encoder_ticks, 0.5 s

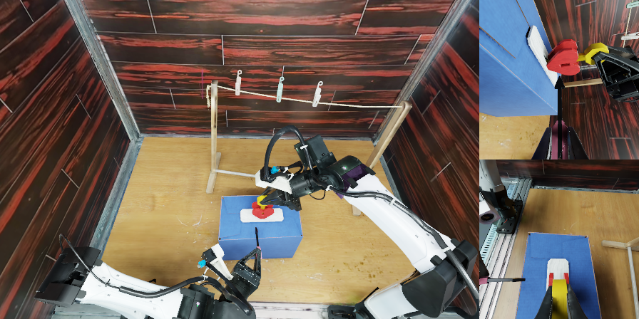R joints 36 89 89 -56 -42 -46, 246 -4 288, -4 79 -61, 100 5 0, 13. L joints -98 65 33 6 -71 -104, 116 18 229, 88 -44 -16, 5 -25 97, 17. Camera -101 53 893, 63 2 -78, 3 -100 0
2463,3062,3066,1409,1570,1527,13,930,2792,2421,2113,1244,863,17

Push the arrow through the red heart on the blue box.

2463,3059,3050,1425,1570,1527,0,930,2792,2421,2113,1244,863,4
